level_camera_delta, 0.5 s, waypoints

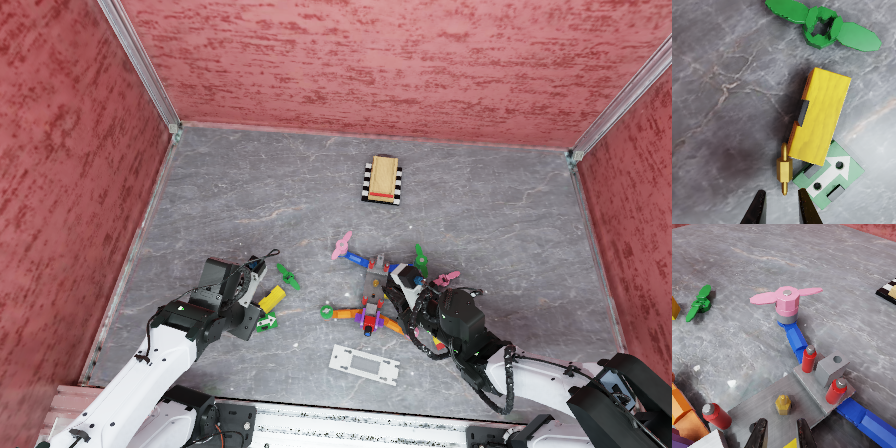R 120 751 246, -63 41 66, 73 1 69, 17. L -180 777 205, 16 93 33, 90 1 -44, 20. Camera 827, 1 88 47, 100 -1 0

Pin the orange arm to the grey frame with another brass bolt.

R500500500500500500499 L505525510503500499499
